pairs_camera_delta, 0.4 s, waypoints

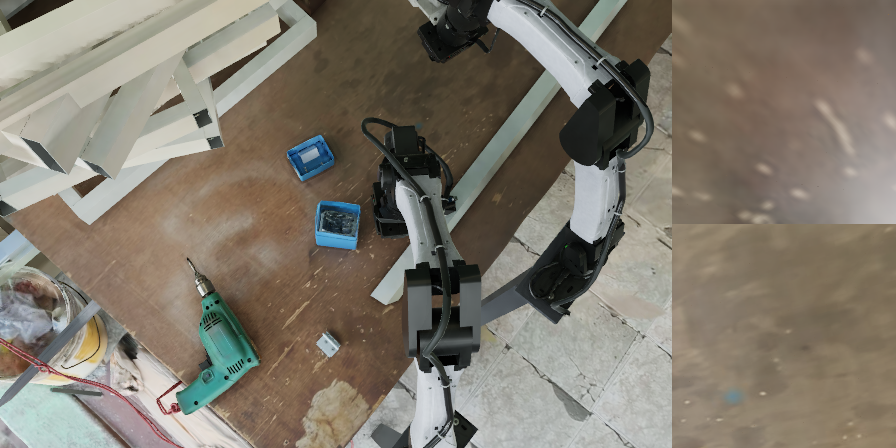R 178 -299 1079, -12 12 99, 83 -54 16, 18. L 88 -2 1164, -16 31 94, 16 94 -29, 27. Camera 1135, 0 -27 -96

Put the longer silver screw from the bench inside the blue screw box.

R: grip=+1 | L: position x=+0 y=+16 z=+17 rotation rx=-2.6 ry=+0.1 rz=-1.0 grip=-10
